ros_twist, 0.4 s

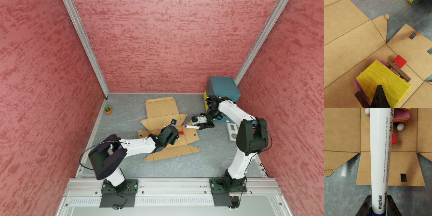R 323 -183 116, -11 39 -91, 98 20 -3, 20. L 289 6 105, 68 -36 -64, -48 -88 -2, 0. Camera -130 85 869, 64 -2 -77, -1 -100 2

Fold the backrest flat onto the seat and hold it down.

right_twist: {linear: {x: 0.002, y: 0.007, z: -0.008}, angular: {x: 0.01, y: 0.02, z: 0.00}}
right_gripper: {position: 0.010}
left_twist: {linear: {x: -0.033, y: -0.009, z: -0.043}, angular: {x: -0.11, y: -0.32, z: 0.43}}
left_gripper: {position: 0.000}
